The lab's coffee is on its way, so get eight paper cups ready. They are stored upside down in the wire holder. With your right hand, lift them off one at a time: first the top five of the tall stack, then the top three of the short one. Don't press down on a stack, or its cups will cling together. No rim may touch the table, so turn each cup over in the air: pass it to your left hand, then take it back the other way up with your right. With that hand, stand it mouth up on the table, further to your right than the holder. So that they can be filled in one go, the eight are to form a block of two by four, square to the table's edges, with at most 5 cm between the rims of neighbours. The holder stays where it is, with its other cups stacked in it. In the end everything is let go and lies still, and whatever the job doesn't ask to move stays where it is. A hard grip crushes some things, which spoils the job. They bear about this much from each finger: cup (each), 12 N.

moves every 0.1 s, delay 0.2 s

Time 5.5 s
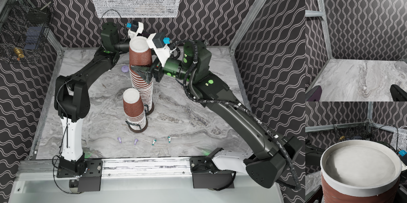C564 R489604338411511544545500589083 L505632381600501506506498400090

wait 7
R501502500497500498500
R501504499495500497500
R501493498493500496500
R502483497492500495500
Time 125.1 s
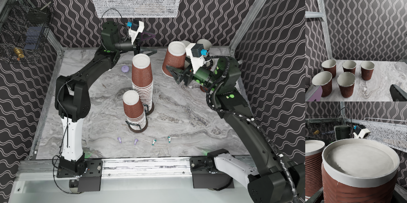C564 R521622352419510558559500581077 L506631381600501506506498400089

R495534553505469501500
R492529546505477500500
R491527541503483500500
R490520525501490500500 L506503503498498502500
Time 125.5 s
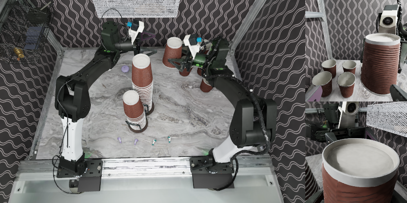C564 R521637375407510535535502594077 L506631381600501506506498400089

R490516515499494500500 L513506506497497503500
R491511502498496500500 L528507507497497504500
R493507498498497500500 L541511507496497504500
R495506496498497500500 L545513503496499504500
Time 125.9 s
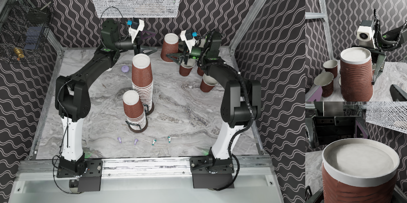C564 R520642384405509530530500595077 L507629383600501508508499400089

R495506496498497500500 L541513500496500503500
R495506496498497500500 L527510500498500502500
R495506496498498500500 L518506500500501501500
R495506497 L508505502
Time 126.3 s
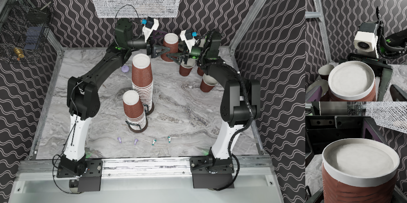C564 R520642384405509530530500595077 L522629382600503505505499400089

R496505497 L504506502
R496505497 L503508501
R498504498 L502508502
R499504499 L502508502
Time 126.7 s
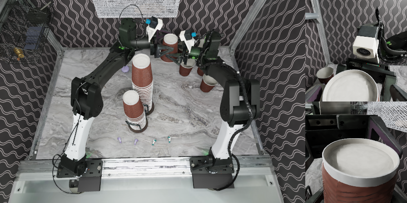C564 R519642383405509529529500596077 L523629382600502505505500400089

R500504499 L502508502
R500504499 L502507501
R500504499 L501505501
R500504499
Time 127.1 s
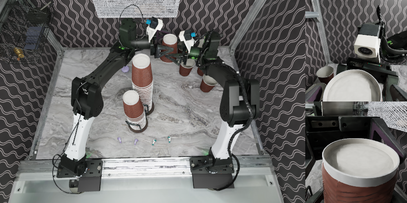C564 R519643383405509528528500596077 L523630383600503505505499400089

R500503499
R500503499
hold
hold
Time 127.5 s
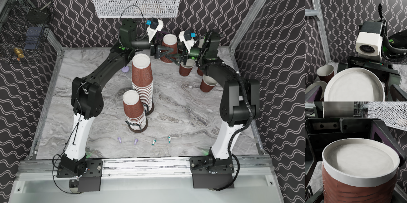C564 R519643383405509528528501596077 L523631383600504505506499400089

hold
hold
hold
L500500500500500500474
L500500500500500500474
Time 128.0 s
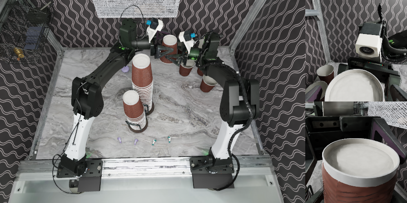C564 R519644383405510528528502596077 L523631383600504505506499400089

L500499500500500500486
hold
hold
hold
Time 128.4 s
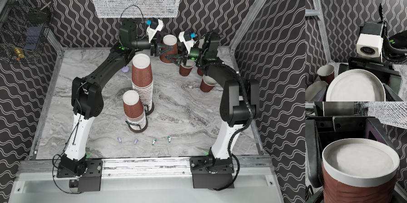C564 R519644383404510528528502596077 L523631383600504506506499400066

R501500499500499500514
R500501497500498500514
R507502492500497499509
R514502488500496499500
R530500485505497497500 L492498497497501499500
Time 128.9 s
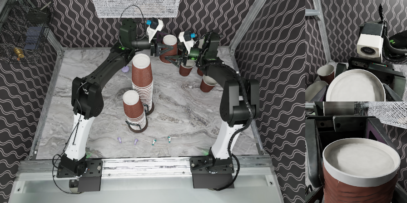C564 R519644382404510527528501596089 L523631383600504506506499400066

R543494484512499495500 L483496495495502498500
R545484488530502488500 L483498496476500498500
R537475491545503482500 L483492497459499497500
R523465492560501476500 L486478497445497496500
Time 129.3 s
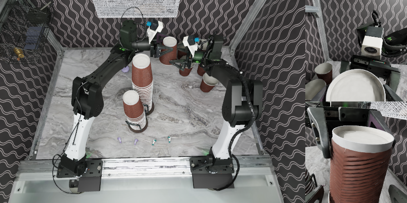C564 R529648381405513529528494596090 L523637383600505504505489401066

R518463494568502472500 L489472495437497494500
R515463495569503471500 L491471493431498494500
R512463496568504471500 L492472493428498494500
R509464497561504474500 L492472493427498494500
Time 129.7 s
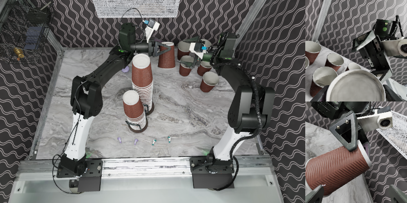C564 R534639378408514537520436575090 L521638384600506506508434425066

R505464497554505477500 L492472493427498494500
R499473495537503485500 L492472494435498494500
R494481493523501491500 L492472494442498494500
R495485495513500496500 L492472494461499495500
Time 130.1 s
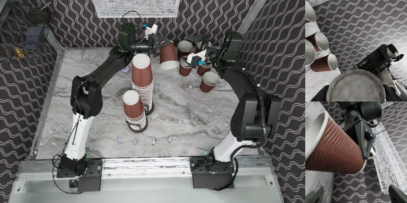C564 R535633377412513546504406534090 L521638384600505506506401488066

R497487496508500498500 L492472494477499496500
R496484502508504499500 L492472494490500497500
R492483506508506499500 L492472494497500497500
R476483504507506500500 L492472494501500497500
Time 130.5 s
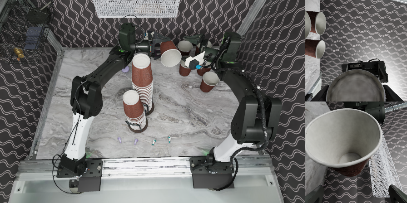C564 R533633376412512546501404527090 L521638384600505506504403523066

R465483502505505500500 L492472494503500497500
R463484499504504501500 L492474494504500497500
R469483498503503501500 L494482496504500498500
R480484497503502501500 L497494498
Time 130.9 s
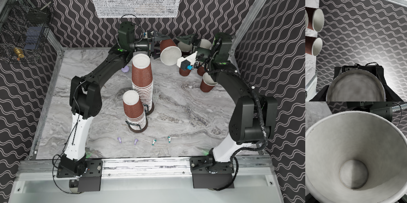C564 R522633376412513546499403525090 L520633383600503506502403524066

R484489494501500501500 L502501499
R488490494 L505501498
R493490495 L504500499
R496490495 L502499500
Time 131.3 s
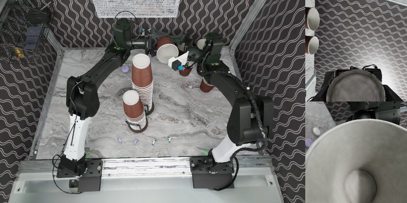C564 R516632376413512547499403523090 L518631383600503506501403523066

R496490495
R496490495
R497491495
R498492496
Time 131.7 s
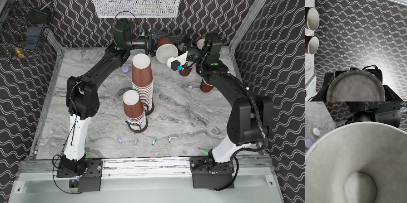C564 R516632376413512547499403523090 L518631383600502506501402522066

R501494498 L501502500
R503496500 L501502500
R504497501 L500502500
R504498501 L500502500
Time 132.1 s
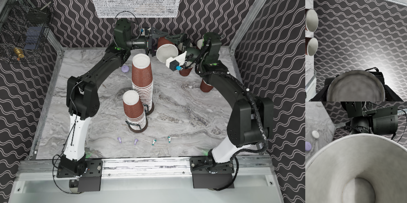C564 R514630374412511546500403523090 L518631383600502507500402521066

R503498501
R501498501
R501499500
hold
R500499500501500500483
R500499500501500500483
R500499500501500500490
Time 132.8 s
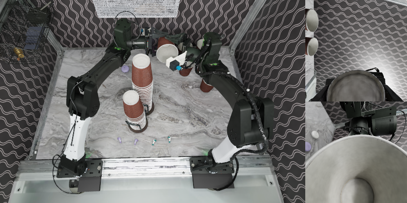C564 R514630374412511546500403523083 L518631383600502507501402522066

hold
hold
hold
L499498500500501500524
L499497498501501499524
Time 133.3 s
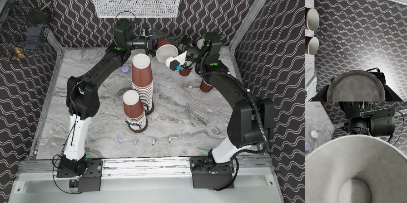C564 R514629374412511547500402522076 L518631382600503506501402522066

R506499500500499501500 L492497496503502499514
R512495500500498503500 L485499495505503499500
R535495506496508508500 L474499494514503500500
R554494512492517513500 L464498496523502500500
